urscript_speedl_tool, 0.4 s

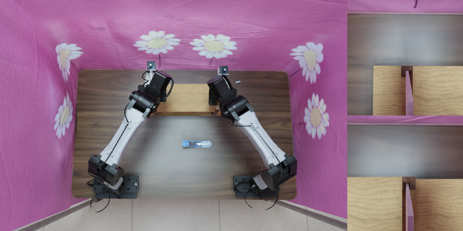R 184 1120 295, 0 87 49, 100 0 0, 3. L -78 1089 297, -2 89 46, 100 1 1, 3. Camera 1314, 0 99 17, 100 0 0

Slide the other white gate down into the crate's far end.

speedl(in_tool([-0.008, -0.006, 0.064, 0.00, -0.21, 0.00]), a=5) # right
rq_move(255) # right
speedl(in_tool([-0.010, 0.003, 0.007, 0.01, 0.05, 0.00]), a=5) # left
rq_move(255) # left
